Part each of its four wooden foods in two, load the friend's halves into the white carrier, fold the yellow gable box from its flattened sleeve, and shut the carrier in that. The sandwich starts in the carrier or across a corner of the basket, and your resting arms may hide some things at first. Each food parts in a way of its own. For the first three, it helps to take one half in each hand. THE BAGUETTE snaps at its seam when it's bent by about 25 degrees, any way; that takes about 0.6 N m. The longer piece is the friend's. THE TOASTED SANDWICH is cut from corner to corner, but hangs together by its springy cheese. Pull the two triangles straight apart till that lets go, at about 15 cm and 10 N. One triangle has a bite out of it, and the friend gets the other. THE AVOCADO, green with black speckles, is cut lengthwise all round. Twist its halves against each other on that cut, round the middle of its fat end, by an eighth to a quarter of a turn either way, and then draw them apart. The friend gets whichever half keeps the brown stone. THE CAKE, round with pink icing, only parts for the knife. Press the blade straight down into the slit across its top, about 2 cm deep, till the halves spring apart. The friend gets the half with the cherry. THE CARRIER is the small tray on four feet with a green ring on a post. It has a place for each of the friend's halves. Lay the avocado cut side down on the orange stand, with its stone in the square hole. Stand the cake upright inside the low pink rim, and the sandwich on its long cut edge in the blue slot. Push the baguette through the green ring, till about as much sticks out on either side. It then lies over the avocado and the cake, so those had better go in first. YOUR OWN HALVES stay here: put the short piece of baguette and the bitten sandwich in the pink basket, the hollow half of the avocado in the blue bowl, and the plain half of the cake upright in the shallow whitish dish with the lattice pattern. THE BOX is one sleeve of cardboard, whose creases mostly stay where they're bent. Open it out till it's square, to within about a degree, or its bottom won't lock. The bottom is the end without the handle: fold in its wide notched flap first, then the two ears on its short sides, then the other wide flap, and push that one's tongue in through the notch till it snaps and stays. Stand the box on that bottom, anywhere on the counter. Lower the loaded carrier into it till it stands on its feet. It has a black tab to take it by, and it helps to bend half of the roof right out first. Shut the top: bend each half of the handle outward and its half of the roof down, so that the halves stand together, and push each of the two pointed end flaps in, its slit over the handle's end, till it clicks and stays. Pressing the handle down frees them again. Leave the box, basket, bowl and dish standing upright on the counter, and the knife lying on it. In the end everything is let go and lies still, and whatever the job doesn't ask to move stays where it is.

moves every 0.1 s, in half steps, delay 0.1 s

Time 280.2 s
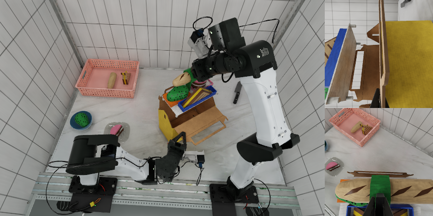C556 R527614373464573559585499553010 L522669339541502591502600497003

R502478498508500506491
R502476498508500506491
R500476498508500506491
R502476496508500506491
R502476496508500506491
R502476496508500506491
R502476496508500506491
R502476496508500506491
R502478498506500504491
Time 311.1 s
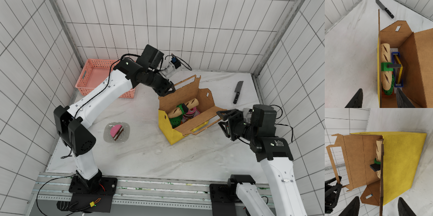C556 R556657349457555571529583453049 L510647379560574531552494415050

hold
hold
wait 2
R500498498500500500460 L498500500500500500460
R500500498500500500460 L498500500500500500460
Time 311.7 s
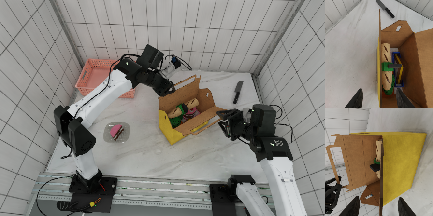C556 R556658349457555571529583453040 L510647380560574531552494415041

R500500498500500500469 L498500500500500500468
R500498498500500500490 L498500500500500500490
hold
hold
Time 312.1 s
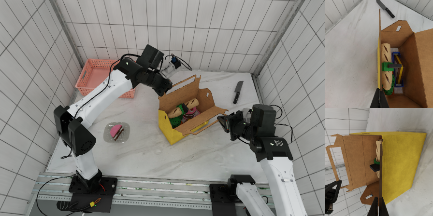C556 R556658349457555571529583453002 L510647380560574531552494415003

hold
R493484512492500494498 L505500490
R488470529483500489498 L511502479498500498498
R479460545475500483498 L516504471496498498498
R475464552473500482498 L522508465494498496498
R473480550471502480498 L522512463494500496498
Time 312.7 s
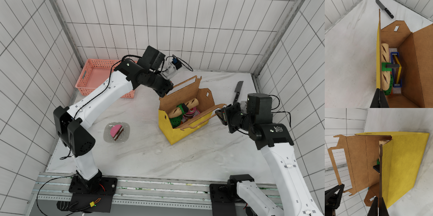C556 R553652355459562566533578447002 L511647378560574531553493415003

R475492546471502480498 L520516463494500496498
R476506542469504480498 L518520467494502496498
R476512542469504480498 L516522469
R478522539469504480498 L514526473496502498498
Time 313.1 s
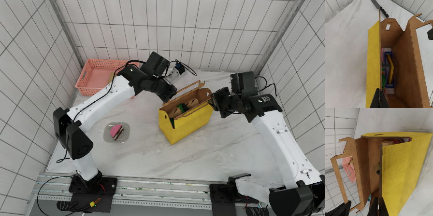C556 R547651366465575556540566437002 L514649372561574529553489416003

R478528537469502480498 L513528475496500498498
R484534529471502482498 L511528477496500496498
R487534523475502483498 L507526482
R493528512479502487498 L503520486
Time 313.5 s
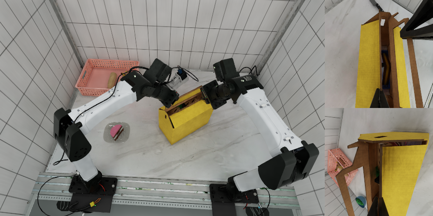C556 R542657373473586544545552427002 L517654369562574527552486416003

R496524508483502489498 L503516490498500498498
R498520504485502491498 L501516490
R500520502485502491498 L502514492498500496498
R500516500488500493498 L502512492
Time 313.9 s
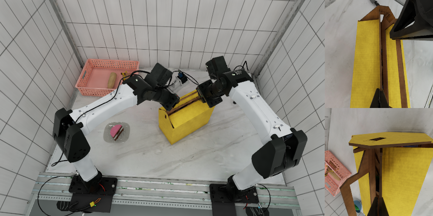C556 R541661375477590537547543423002 L518658368563574526552485416003

R502512500490500493498 L500512492
R502508498492500494498 L500510492498500496498
R502508498492500494498 L500512494
R502508498492500494498 L500510494496500496498
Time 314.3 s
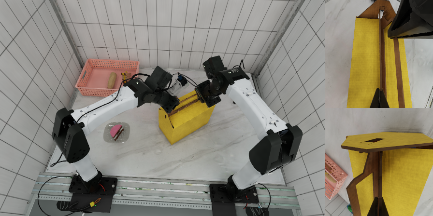C556 R540663376479592534548540422002 L518661367563573525552484416003

R502508498494500494498 L500506494
R502504498494500496498 L500500494
R504502498 L500498494
R504502498 L500498494
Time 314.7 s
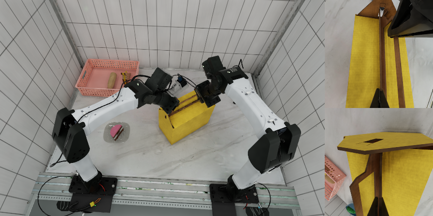C556 R540664376480592533549538421002 L518662367563573525552484416003

R504502498 L500498494
R502502498 L500498494
R502502498 L500496494
R504502498 L500496494
R504502498 L500496494
R502500498 L500496492
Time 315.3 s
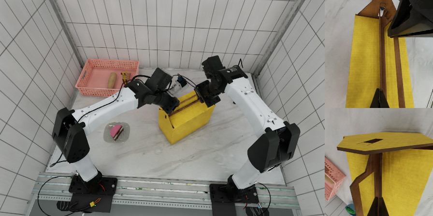C556 R540664376480593532549538421002 L518662367563573525552484416003

R502502498 L500496492
R502502498 L500496494
R502500498 L500496494
R502500498 L500494494
R504500498 L500496494
R502500498 L500494494
L500496494
R502502498 L500494494
R502502498 L500494494
R504502498 L500494494
L500496492
L500494494
L500494494
L500494494
L500494492
R504500494498502498531 L494494502498502498530
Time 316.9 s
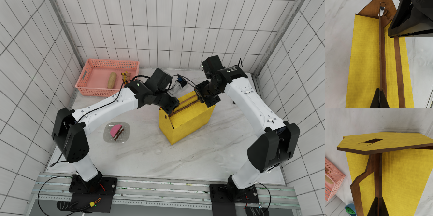C556 R540664376480593531549537421002 L518663367563573525552483416003

R506502492498502498530 L489494511500502498530
R506500492498502498521 L491494509500502498521
R506500494 L492494508
R506500494 L496496502
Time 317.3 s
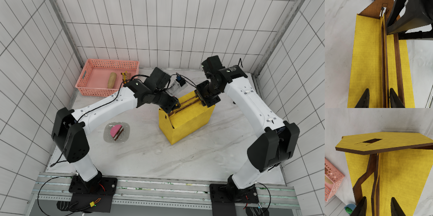C556 R541664376481593531549536421031 L517662368564573524552481417031

R504500496 L498496500
R504500496 L498496500
R504500496 L498496500
R506478494 L494476498
R507456490 L488456497
R507436490 L484434495
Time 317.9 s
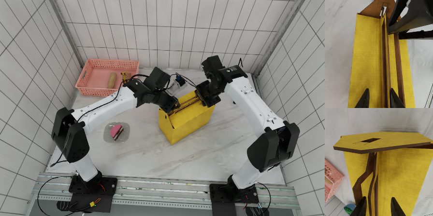C556 R541663375481593530549536421031 L517662368564573523552481417031

R509430485 L484416495
R520432495500498504500 L469424478508502500500
R528434504498496508500 L451436459512504503500
R529448508498494508500 L447450453512504503500
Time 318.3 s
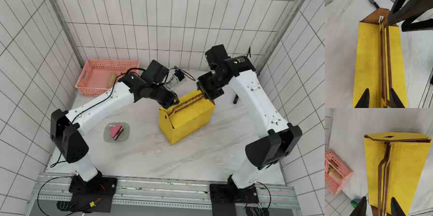C556 R541650376479591535549541423031 L514653367564573524552481417031

R537472520505488514500 L439474450514504505500
R542496524509482519500 L433504450516502507500
R546504531515480521500 L431522450517500511500
R548514537525478523500 L437530460524498505500
